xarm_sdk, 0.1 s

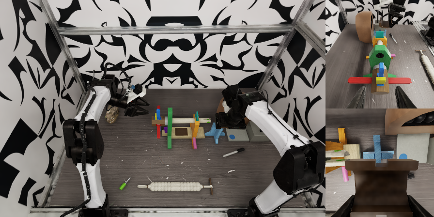R 345 -226 172, 23 -2 -97, -3 -100 1, 72. L 402 135 237, 1 -90 -43, -100 -1 0, 43. Camera -126 59 882, 63 0 -78, 0 -100 0
right.set_servo_cartesian([344.6, -226.1, 172.4, 179.3, -13.6, -1.5])
right.set_gripper_position(675)
left.set_servo_cartesian([401.8, 134.8, 236.6, -179.8, -64.8, -89.6])
left.set_gripper_position(404)

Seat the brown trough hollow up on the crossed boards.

right.set_servo_cartesian([370.2, -224.0, 169.0, 179.2, -15.4, 1.0])
right.set_gripper_position(551)
left.set_servo_cartesian([401.7, 134.8, 236.7, -179.8, -64.8, -89.5])
left.set_gripper_position(411)
